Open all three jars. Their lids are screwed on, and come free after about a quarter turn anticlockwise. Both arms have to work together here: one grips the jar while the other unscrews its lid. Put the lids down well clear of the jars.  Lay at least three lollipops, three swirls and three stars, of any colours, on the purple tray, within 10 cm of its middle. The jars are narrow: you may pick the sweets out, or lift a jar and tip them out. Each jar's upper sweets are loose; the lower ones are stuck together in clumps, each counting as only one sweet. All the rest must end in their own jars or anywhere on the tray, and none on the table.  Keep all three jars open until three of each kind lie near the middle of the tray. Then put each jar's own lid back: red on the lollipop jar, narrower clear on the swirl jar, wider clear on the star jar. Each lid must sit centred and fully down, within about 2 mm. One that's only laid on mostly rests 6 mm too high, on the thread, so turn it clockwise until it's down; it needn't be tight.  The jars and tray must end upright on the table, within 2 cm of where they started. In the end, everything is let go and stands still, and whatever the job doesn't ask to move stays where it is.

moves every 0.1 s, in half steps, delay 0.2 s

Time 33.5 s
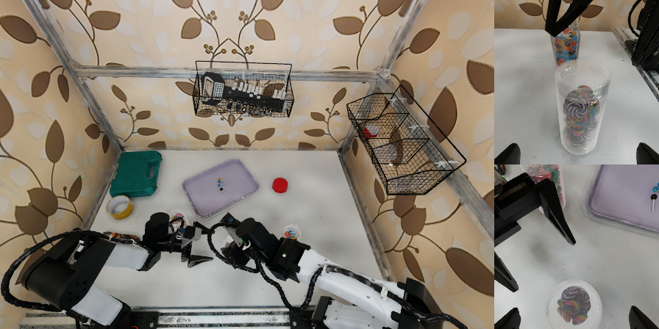C550 R492678316444570545563500578080 L477692316598521501502499400086

R494530512501526502500 L552508509504494492500
R497526510501528502500 L565520504500496493500
R500520510502532503500 L574522505500496493500
R499512508504526502500 L566514505501498492500
R495510504504518502500 L556504511504500492500
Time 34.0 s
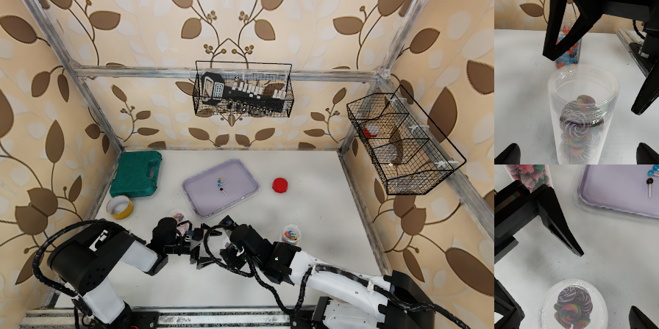C550 R492684316451571550572500570080 L487696315598520502502497400086

R496504505504512502500 L534492515507498492500
R498500507503508500500 L520490513505498494500
R498496507503506500500 L512494509505498496500
R496496505 L510498507
R496494505 L509500506
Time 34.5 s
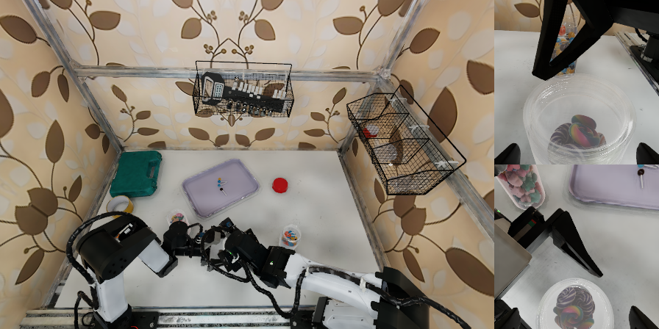C550 R492686316455571553576500565080 L493697315598518502502497400086

R496494505 L509500506
R496494505 L506500505
R495494504 L505500504
R495492504
R494492502
